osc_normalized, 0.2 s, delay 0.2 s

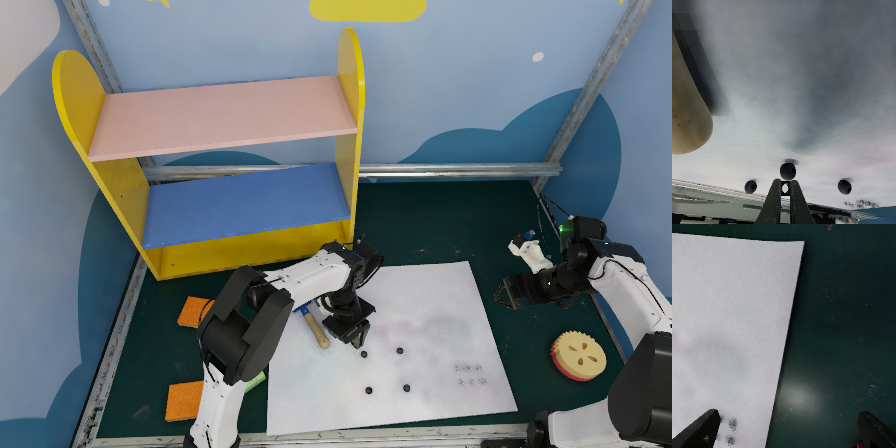R 293 -323 118, 27 25 -93, 26 -95 -18, 92. L 228 26 39, -30 -24 -92, 63 -77 -1, 7. Camera -123 97 875, 64 -3 -77, -3 -100 2

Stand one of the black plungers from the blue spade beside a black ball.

[0.000, 0.000, 0.000, 0.000, 0.000, 0.000, -1.00, 0.002, -0.004, -0.029, 0.000, 0.000, 0.000, 0.92]
